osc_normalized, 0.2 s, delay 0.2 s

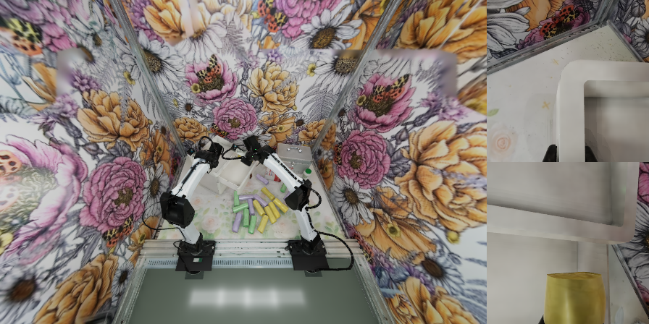R 457 46 260, 56 37 -74, 80 -45 39, 25. L 388 309 263, 44 59 -68, 86 -50 12, 17. Camera -128 55 901, 65 -1 -76, -1 -100 1

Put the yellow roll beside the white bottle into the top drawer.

[-0.003, -0.004, -0.005, 0.004, 0.001, -0.002, 0.78, 0.000, 0.000, 0.000, 0.000, 0.000, 0.000, 0.93]
